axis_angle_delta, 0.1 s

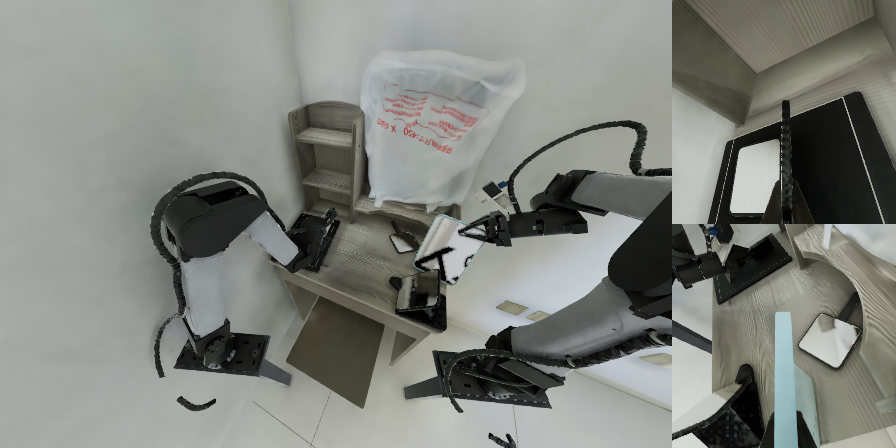R 290 -298 177, 28 79 -55, 78 -52 -35, 10. L 408 127 49, 92 2 -38, -21 -81 -54, 5. Camera -75 4 564, 69 8 -72, 8 -100 -3

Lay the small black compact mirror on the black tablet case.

right position: 0.0 0.0 0.0; rotation: -0.08 0.94 -0.32 0.1; gripper: 0.0
left position: -0.3 0.2 -0.9; rotation: 0.42 0.87 -0.26 1.8; gripper: 0.0
